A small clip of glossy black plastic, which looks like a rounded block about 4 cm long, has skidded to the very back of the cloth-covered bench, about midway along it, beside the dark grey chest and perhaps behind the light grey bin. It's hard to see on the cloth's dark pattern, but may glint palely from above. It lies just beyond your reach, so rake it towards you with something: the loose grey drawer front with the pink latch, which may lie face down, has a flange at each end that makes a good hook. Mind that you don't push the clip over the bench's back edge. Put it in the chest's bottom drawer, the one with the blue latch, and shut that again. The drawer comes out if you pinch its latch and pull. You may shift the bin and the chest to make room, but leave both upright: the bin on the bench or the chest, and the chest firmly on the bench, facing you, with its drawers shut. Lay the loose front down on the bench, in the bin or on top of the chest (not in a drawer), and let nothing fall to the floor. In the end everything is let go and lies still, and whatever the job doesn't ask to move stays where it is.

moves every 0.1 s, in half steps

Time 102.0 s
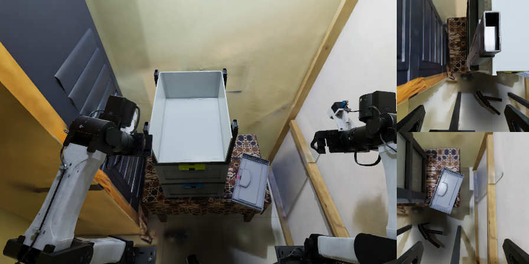C552 R606641347498589546600500504095 L449642345501590545600498501095

R497520512498510504500
R496540524495522508500
R494572547491540517491
R491590565492554521491
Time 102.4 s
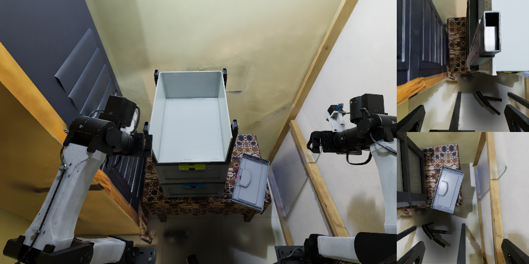C552 R604649349498591541600505494089 L449642345501590545600498501095

R490608581492568525488
R493612591492576527493
R493612597494582527490
R493612599496584528493
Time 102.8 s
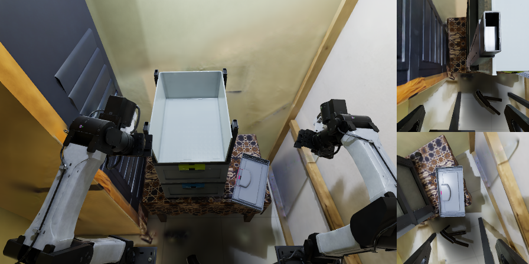C552 R602669360499595532591514461076 L449642345501590545600498501095

R491612597496584528489
R489612595496586528493
R487614595494586527489
R487616591494584527493
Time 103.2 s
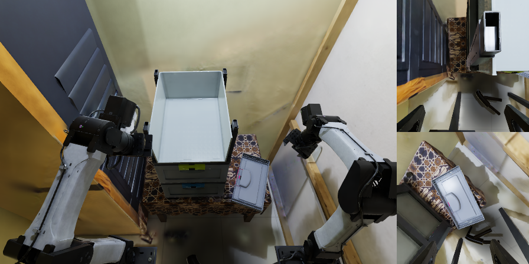C552 R599690372498597524566519428063 L449642345501590545600498501095

R487612593494584527489
R487606599496584526493
R482608602496584528490
R477616598494582531493
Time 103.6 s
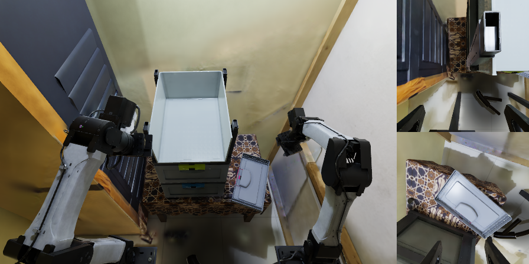C552 R597710386495598519531520407050 L449642345501590545600498501095

R475626588492578531492
R472632582492574529495
R472634576492568527495
R471632570492562525500
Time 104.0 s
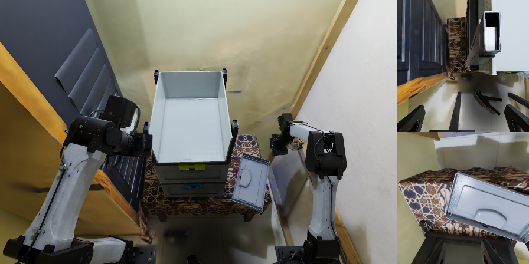C552 R594733398489598517494516401043 L449642345501590545600498501095

R472616560492554523500
R476602548494546521500
R480572532493534515500
R484552521495526512500
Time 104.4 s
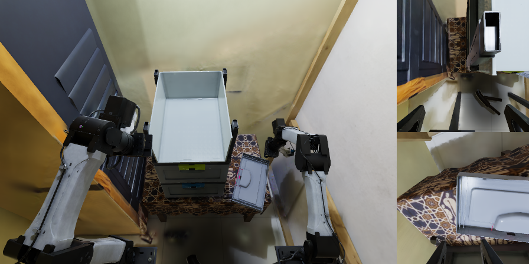C552 R591749406485597517472513405042 L449642345501590545600498501095

R487528511495516508500
R488516501494510504500
R490510495494506502500
R489512491494504502500
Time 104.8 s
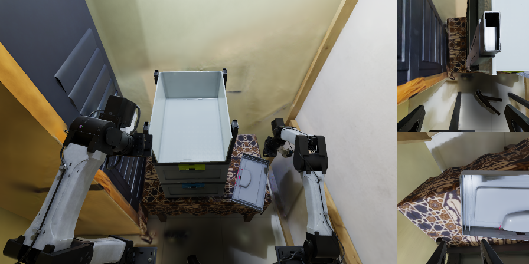C552 R591750409485597519467513406042 L449642345501590545600498501095

R489512489494502502500
R491512489494500502500
R493512490494500500500
R495510492
